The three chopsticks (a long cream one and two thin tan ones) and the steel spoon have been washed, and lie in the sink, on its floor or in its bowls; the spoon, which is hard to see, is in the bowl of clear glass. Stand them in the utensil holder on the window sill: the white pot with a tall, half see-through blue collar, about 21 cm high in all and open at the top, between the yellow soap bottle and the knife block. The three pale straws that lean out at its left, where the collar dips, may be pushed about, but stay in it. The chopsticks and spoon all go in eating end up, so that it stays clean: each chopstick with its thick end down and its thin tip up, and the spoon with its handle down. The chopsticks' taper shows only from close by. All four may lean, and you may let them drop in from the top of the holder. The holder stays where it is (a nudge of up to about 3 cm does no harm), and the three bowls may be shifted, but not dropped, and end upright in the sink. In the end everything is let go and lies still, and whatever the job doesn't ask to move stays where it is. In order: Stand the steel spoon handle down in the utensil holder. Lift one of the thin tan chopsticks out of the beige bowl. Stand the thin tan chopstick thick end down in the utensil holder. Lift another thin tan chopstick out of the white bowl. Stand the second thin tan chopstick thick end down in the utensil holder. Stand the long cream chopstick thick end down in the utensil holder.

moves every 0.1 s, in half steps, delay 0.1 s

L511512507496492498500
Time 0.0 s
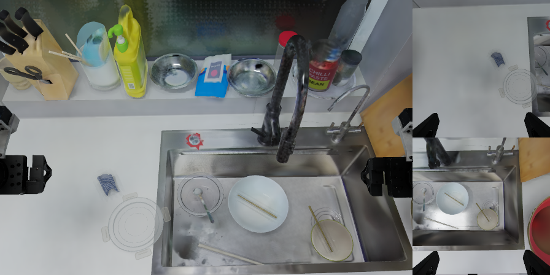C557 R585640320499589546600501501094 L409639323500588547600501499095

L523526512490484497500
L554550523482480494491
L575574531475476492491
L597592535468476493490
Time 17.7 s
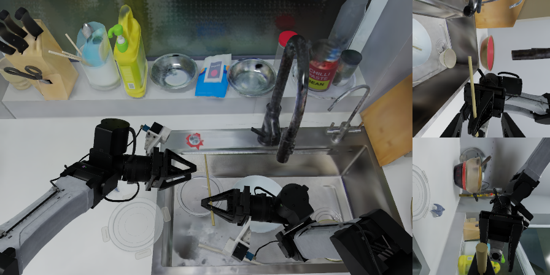C557 R494668318401495509504400494004 L493661333595530505530405493044

L558548519496494504500
L536542519495492506500
L523534516497494506500
L510526517497494506476
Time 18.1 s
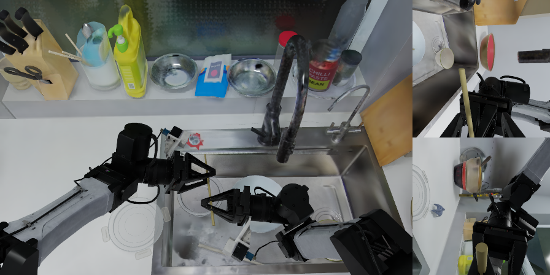C557 R494668318401495509504400494004 L501665333595530504530405494044

L504524518498494504476
L502522518498494504487
L503518516498494504500
L503518516
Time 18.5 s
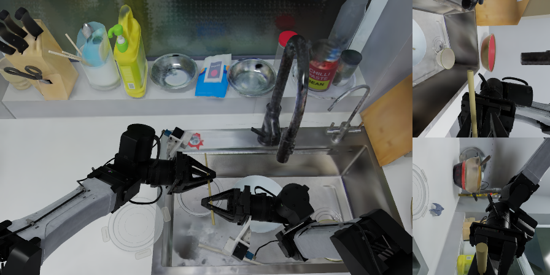C557 R494668318401495510505400493004 L502666333595531504531405495020

L503518516
L501516514500496502479
L501508510500498502479
L501500506502498500494
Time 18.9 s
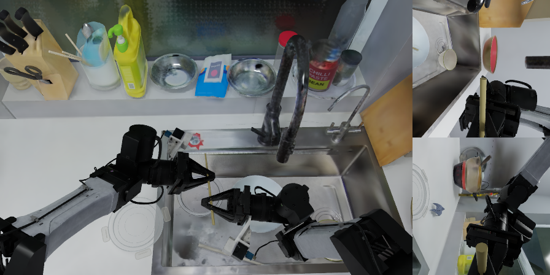C557 R494668318401495510504400493004 L502669334595532505532405497004

L500498504
L500498504
L500498504
R498500498500500500523 L500498504
R500500498500500500523 L500498504
R500500498500500500516
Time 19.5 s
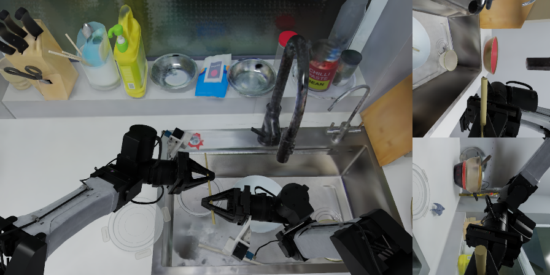C557 R494668318401495510504400493025 L502669335594532507533406496004

hold
hold
hold
R520506498494498497500 L476500494500502504497
R541514494488498495500 L455502492499502508497
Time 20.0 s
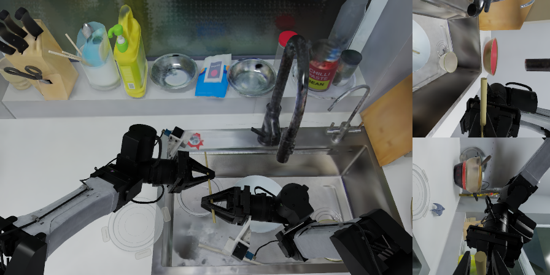C557 R494669318401495509504400494025 L502669335594532507533406496004

R575534511467512491500 L421484507512492517497
R602544529451530487500 L393456526526482522497
R603558541437544484500 L383418550545468532497
R595572543428552479500 L383400568557460539497
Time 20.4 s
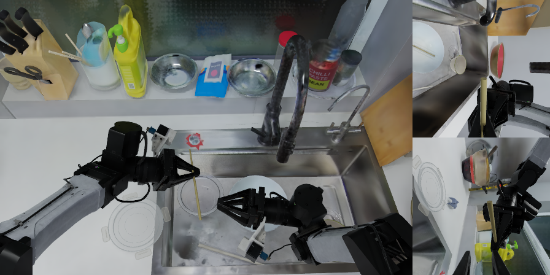C557 R508676321402504521499401513025 L489665340590540519542409492004

R584588544424556477500 L389394576558456543497
R582600544422560475500 L386398580552454545497
R583610542422562475505 L388396586550454545497
R587616542420564473505 L390392588550456543497
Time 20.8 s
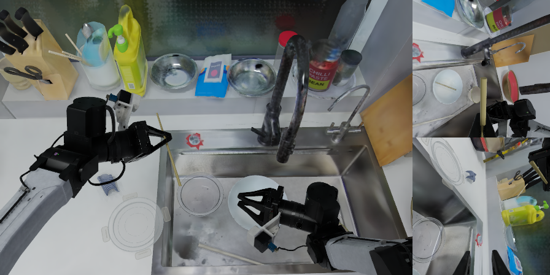C557 R519688328413526541497412547027 L473646354575544551560423478004

R583612538422562473505 L391384593556458543497
R581604538424562473500 L393384597560460544497
R577594537426562473500 L392398603556458545497
R577600531424562473500 L392414605548456545497
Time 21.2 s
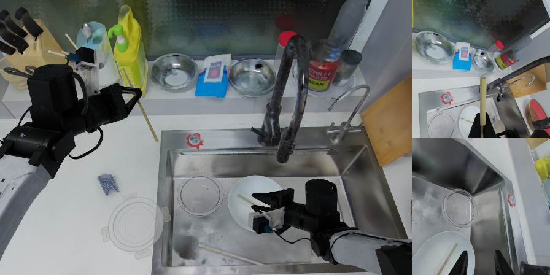C557 R530702333431553550504435576031 L459625369555535576577443470004

R578604521424562471500 L386424604538452542497
R581602513425560469500 L378424601531450539497
R578600507427560467506 L374418607533450535497
R576596503427560467506 L375416611533452533497
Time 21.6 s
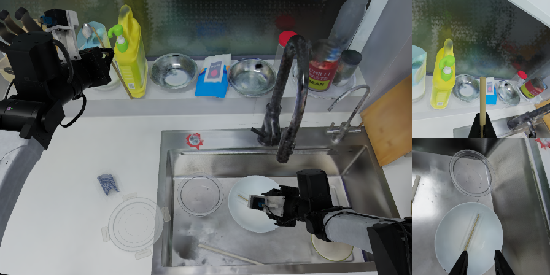C557 R538715337451575544518459590033 L446614385534527590589461478004

R570592498427560467505 L385428620541458536497
R565586496426560469500 L394434629549464539497
R552578499436556472500 L407452622552470543497
R542574500444552475500 L415460615554472543497
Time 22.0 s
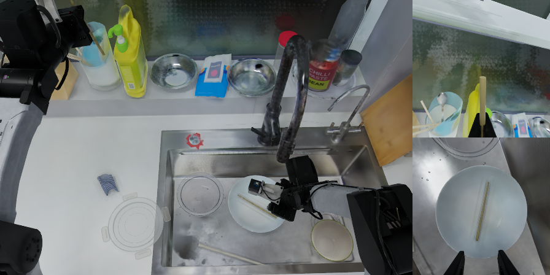C557 R546729341473593526538486591038 L430604405512511599597478490004

R530572499458538480500 L432472586547478538497
R522570502469528485500 L446474563541482532497
R512554497481516490500 L463478535528488523497
R504538496490508495500 L472480520519492514497
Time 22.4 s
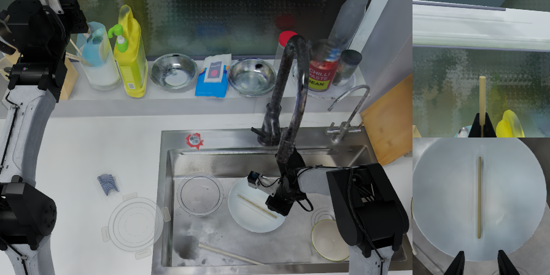C557 R550740344485598511554498584038 L421606421503494600600495497004

R502518496494502497500 L479480506513494507497
R500506500 L484482501510494505497
R500504502 L484488501506494505497
R500504502 L486494501504496504497
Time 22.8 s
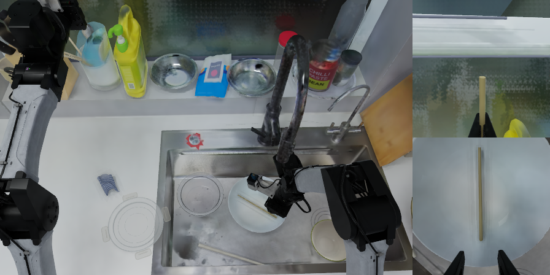C557 R550743343487599509555500583038 L420604423502488599600499498004

R502504500 L486496501
R502504498 L486498503
R502504496 L488500503
R502504496 L492502503
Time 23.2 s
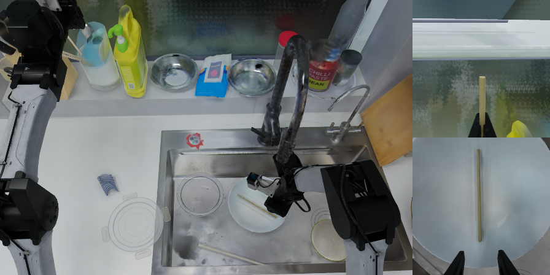C557 R550743344487599509555500583038 L418603423501487599600500499004

hold
hold
hold
hold
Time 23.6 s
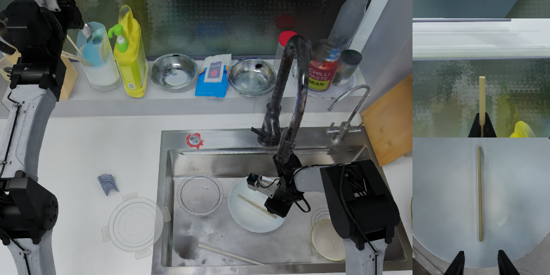C557 R550744343487599508555501583038 L418603423501487599600501499004

hold
R495514512504500500500 L502504502
R490528521508500503500 L502510504
R484558523508500503500 L503528510498498500497
R478578522508500503500 L503546516
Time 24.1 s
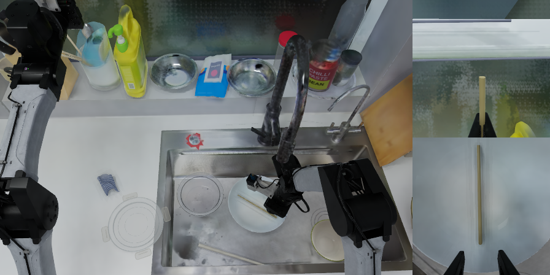C557 R550747344487599508555501583038 L418603423501486599600501499004

R478574516506500503500 L506572523490500499497
R483562514504500502500 L509592529486500499497
R486538517506500503500 L511594529484500499497
R488526519506500503500 L512588527486500499497
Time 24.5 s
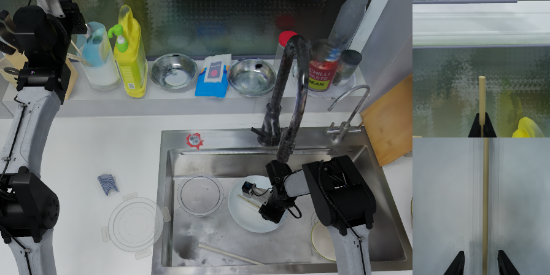C557 R548759344487599506555502584038 L417611426499488599600501501004

R491518513506500503500 L510572519488500499497
R491516509 L509560515490502499497
R493514505 L509544509492502499497
R494512503 L511536507494502499497
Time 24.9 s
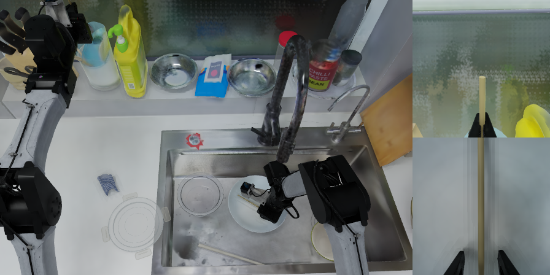C557 R547763345487599507554501584038 L417620429498494600600501502004

R494508503502500500481 L512530505
R493504505502500500481 L510528505
R495504506502500500489 L510526505
R498504502 L510526505
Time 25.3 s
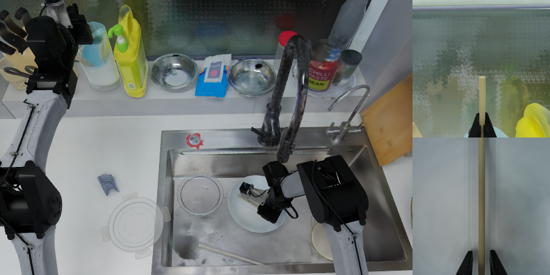C557 R547763346487599507554501584020 L417621429498494600600501502004

R498504500 L510526503
R498504500 L510524503
R498504500502502500480 L510520503496502500525
R498504500502502500480 L510510501498502500525
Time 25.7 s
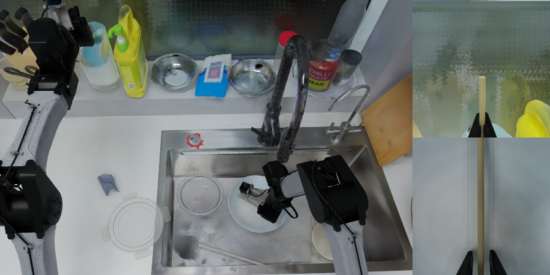C557 R546763345487599507554501584006 L417623430498495600600501502009

R502504502502502500493 L510506501498502500518
R504504500 L506504501
R502504500
R502504500
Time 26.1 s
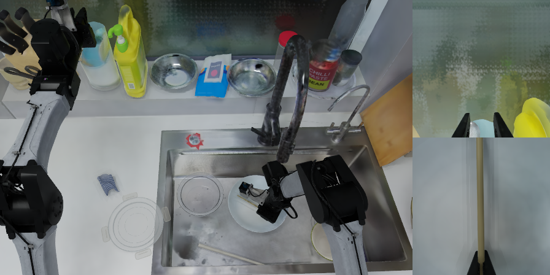C557 R546763345487599507554501584004 L418624430499495600600501501027

R503486492498500502496 L504486482500502500500
R503466484494498501496 L509470465502506498500
R497428484495498510496 L519444425504514496500
R489390487497498516496 L528388386514522495500
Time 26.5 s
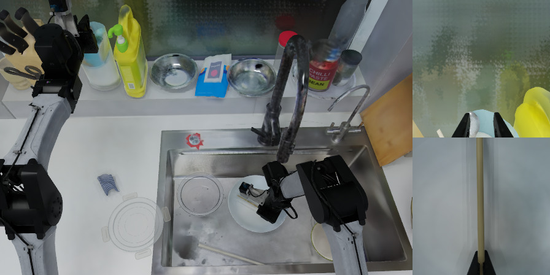C557 R546763344487599507555502584004 L418632428500503600600500500027

R464346501507498537496 L544356345523540492500
R440320521519496554496 L554348324531554489500
R422330521524496568496 L563392321527562486500
R408348516525494577496 L558440327523564488500
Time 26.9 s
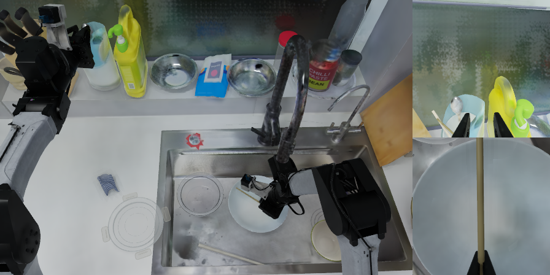C557 R541741346469594514554505584004 L426620404521498598598497479027

R391366502523490578496 L557492342515558489505
R380366497523490578496 L562522351511554491505
R367358500523488576496 L565534357511554491505
R355350503525484577496 L565536359515556491500
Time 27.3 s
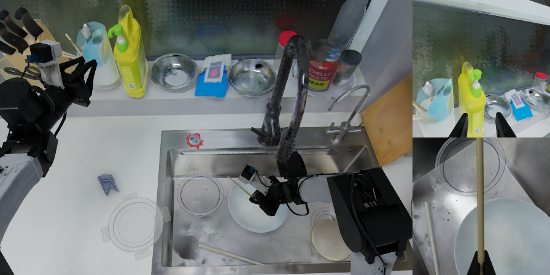C557 R529730344444580520550514585004 L433628385543497590590491457032

R349348500525480579496 L561538365515554491500
R354348495523476580496 L560542367515554493500
R362348489521472578496 L560544369512552495500
R369344486519468578496 L560544369514550495500
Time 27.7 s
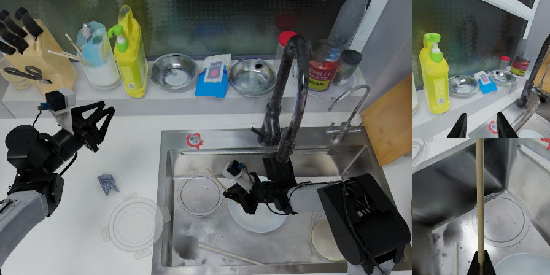C557 R508715343420556521538521590004 L443645365564497577576485437034

R377350483516468572496 L562544371512550495506
R385358482512468565496 L566546373512552495506
R395364486515472558496 L568548390509552495505
R404366491517474552496 L571558404501552494500
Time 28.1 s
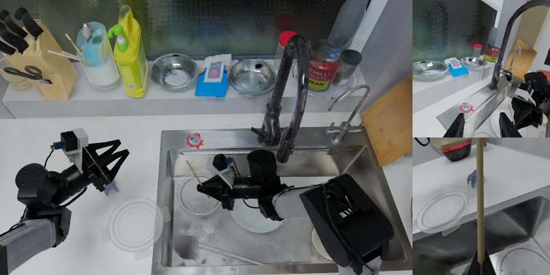C557 R489699341404527512519525595004 L451659347579496561559481421040

R426386493516480542496 L568548436496540496500
R444410495515486534496 L562532463496530496500
R466440495512490523496 L548508484500518496500
R476460498509494515496 L534500497500510498500
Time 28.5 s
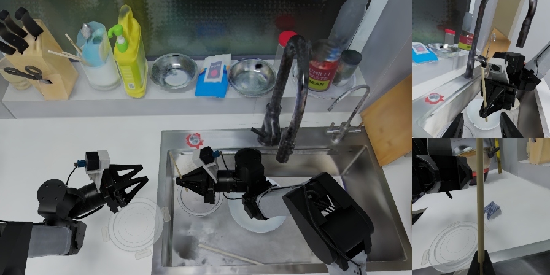C557 R477688340400508505506523597004 L462670338590497543541475412041

R488468499507494509496 L518488504
R492468499507496507496 L507484507
R494470499509496507496 L501486508
R496472500509496507496 L499488506
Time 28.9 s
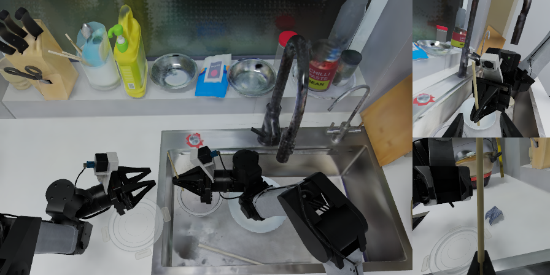C557 R475687340400505504505523597004 L465671336592497540538475411041

R496472500508496505496 L499488506
R496474500508496505496 L499488506
R496476500506498505496 L499488506
R498480500506498503496 L500490504
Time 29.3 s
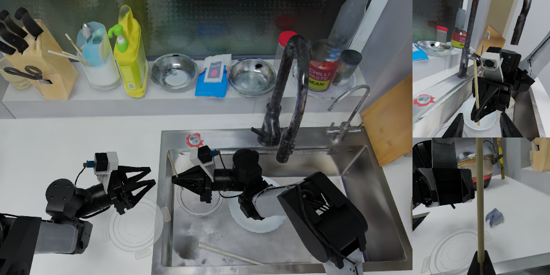C557 R475685340400504503503521598004 L465670337592496540538475411041

R498484500 L500494502
R498488500 L498494502
R500490500 L498494500
R500490500 L500496500
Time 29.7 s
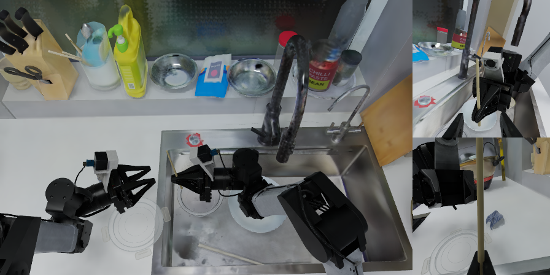C557 R475684340400503502503520598004 L465670337592496540538475411041

R500492500
R500492500
R500492500
R500494500
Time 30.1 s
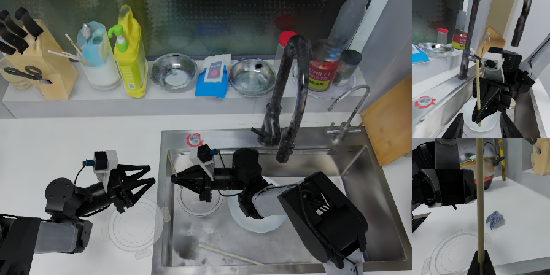C557 R475684340400503502503520598004 L465669337592496540538476411041

hold
hold
hold
hold
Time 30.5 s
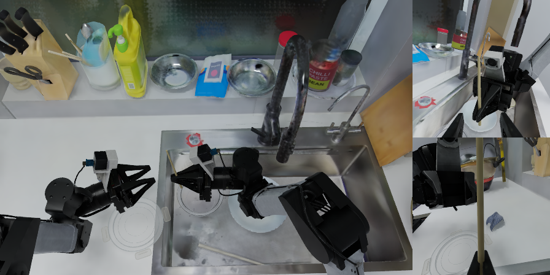C557 R475683340400503502502519598004 L465669337592496540538475411041

L509502513498496500500
L518502526496492502500
L543500538498492502500
L558500543498494502500
L559502537500496502500
